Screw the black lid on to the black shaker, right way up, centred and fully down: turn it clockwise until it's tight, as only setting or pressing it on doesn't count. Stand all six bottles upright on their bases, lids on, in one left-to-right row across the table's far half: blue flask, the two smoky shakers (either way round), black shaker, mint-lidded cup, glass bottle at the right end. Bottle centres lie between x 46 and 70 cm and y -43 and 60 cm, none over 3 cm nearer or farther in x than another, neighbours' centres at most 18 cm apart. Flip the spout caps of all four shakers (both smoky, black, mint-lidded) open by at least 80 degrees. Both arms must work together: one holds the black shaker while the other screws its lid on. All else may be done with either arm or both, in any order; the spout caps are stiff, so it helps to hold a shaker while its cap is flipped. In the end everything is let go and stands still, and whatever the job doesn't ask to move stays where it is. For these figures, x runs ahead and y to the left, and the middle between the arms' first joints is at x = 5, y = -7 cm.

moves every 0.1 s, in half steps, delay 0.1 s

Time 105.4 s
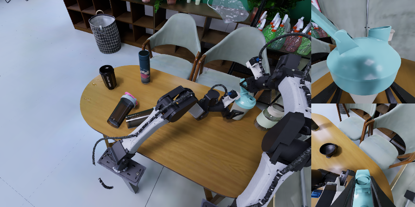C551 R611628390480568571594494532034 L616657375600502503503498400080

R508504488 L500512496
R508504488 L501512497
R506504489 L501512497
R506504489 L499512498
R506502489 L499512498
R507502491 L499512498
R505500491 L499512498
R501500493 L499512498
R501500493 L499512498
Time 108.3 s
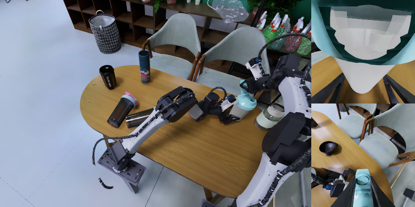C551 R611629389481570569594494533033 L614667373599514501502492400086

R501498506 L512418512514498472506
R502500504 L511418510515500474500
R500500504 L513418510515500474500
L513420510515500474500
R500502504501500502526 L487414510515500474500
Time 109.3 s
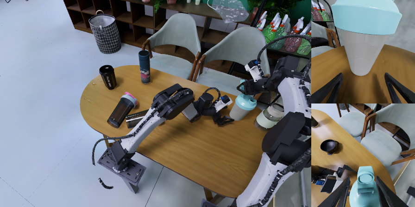C551 R610631387480572567595498532058 L606668372598518502504489401092

R512442488509498496500 L436390504520500502500
R516416471511498495500 L427404497520500515500
R517398458511498495500 L419418498520500522500
R510396458513496494500 L426444501517500519500
R501400471515494494500 L422466501514498522500
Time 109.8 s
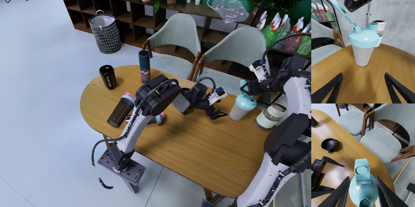C551 R614629384480573565596500530058 L590654371596527505507492401092

R492414486517492493500 L417476499513498525500
R489430494517492493500 L410474498514498527500
R491442495514494492500 L409460500517498523500
R492442497514494492500 L409458500518498521500
R492442497514494492500 L405466497516498521500
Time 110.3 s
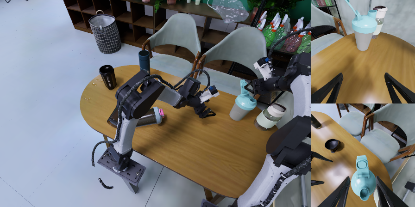C551 R614624381479573565595500530058 L574652369588547507511493401092

R493446499515496494500 L433474501514500513500
R496458502511496495500 L435476500514500513500
R500476504507498497500 L429476498514500513500
R502496506 L413472496516498517500
R502512504 L436466504517500510500
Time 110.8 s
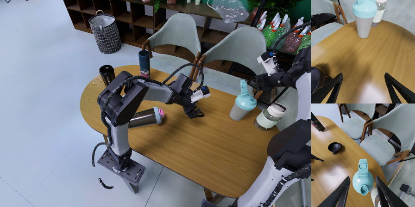C551 R613615380480569570594494532058 L558651367579561509515495401092

R503514503 L438468503517500510500
R503514503 L433476501514500513500
R502514504 L415478500515500515500
R502514504 L438474503515500509500
R501514502 L436476499516500511500
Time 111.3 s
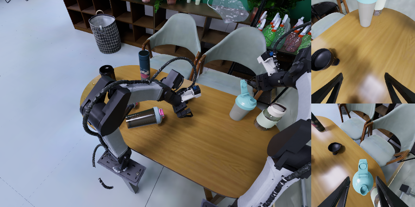C551 R613615381480569570594494532058 L544648365570570512518499402092

R501512502 L433482496514500513500
R501510502 L416480497514498518500
R501506502 L438478503516500511500
R503506501 L437482501514500512500
R503506501 L432486499513500514500
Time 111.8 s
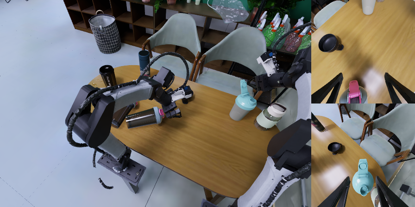C551 R613616381480569570594495532058 L530646363560578515521503402092

R503506501 L417486499512498519500
R501506502 L439484500514500512500
R501506502 L436488499513500514500
R501506502 L431490497512500517500
R503504501 L416490497511496519500
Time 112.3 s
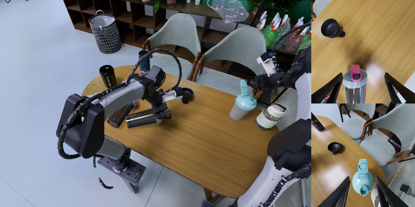C551 R613616381480569570594495532058 L517645360549585517524506403092

L439490500513500514500
L437492501512500517500
L430496500511498519500
R500496500 L415496500510496524500
R500496500 L438494503512498517500
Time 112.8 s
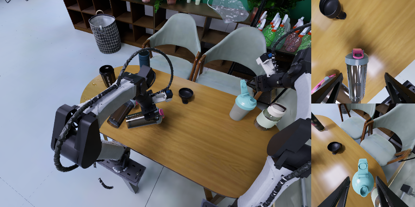C551 R613617381480569569594495532058 L502645358536591519528509404092

R500496500 L442500503511500519500
R500496500 L443504505509500520500
R502496499 L440504506510498522500
R502496499 L447504508511500519500
R500496500 L465502511510502513500
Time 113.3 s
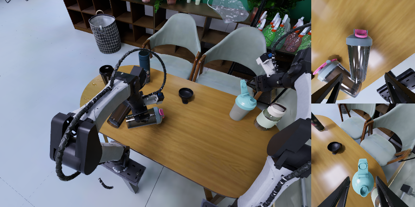C551 R613617381480569569594495532058 L490646356521596519530512405092

L473508514510504513500
L479510516510504513500
L481514517510504513500
L484514518511504510500
L486514519510506509500
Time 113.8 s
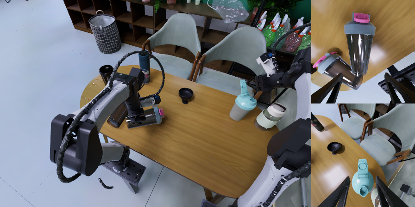C551 R613617381480569569594495532058 L484648355511598519529515405092

L489512520510506509500
L491510524510506509500
L493510525510504509500
L497508523511504504500
L501506523511504500500
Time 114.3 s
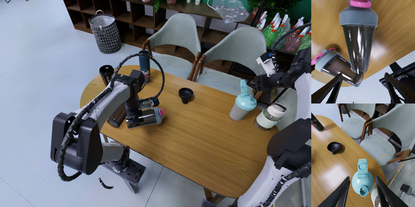C551 R613617381480569569595495532058 L481650355504598518527516405092

L506502524512504497500
L508500523512504497500
L508500523512504497500
L508500523512504497500
L507500521511504495500
